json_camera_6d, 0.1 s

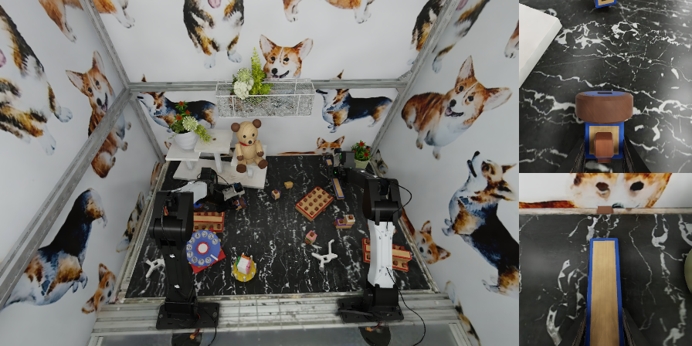R 381 -14 1158, -3 -8 100, 100 -3 3, 31. L -113 140 997, 61 35 71, 29 74 -61, 31. Camera 884, 0 -65 -76
{"right": {"position": [0.381, -0.014, 1.158], "rotation": [-0.032, -0.996, -0.085, 0.999, -0.035, 0.031], "gripper": 0.031}, "left": {"position": [-0.113, 0.140, 0.997], "rotation": [0.739, -0.578, -0.347, 0.292, 0.738, -0.608], "gripper": 0.031}}

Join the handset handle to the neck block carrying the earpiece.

{"right": {"position": [0.379, -0.012, 1.158], "rotation": [-0.034, -0.997, -0.075, 0.999, -0.037, 0.035], "gripper": 0.000}, "left": {"position": [-0.114, 0.146, 1.000], "rotation": [0.725, -0.596, -0.345, 0.292, 0.720, -0.630], "gripper": 0.000}}
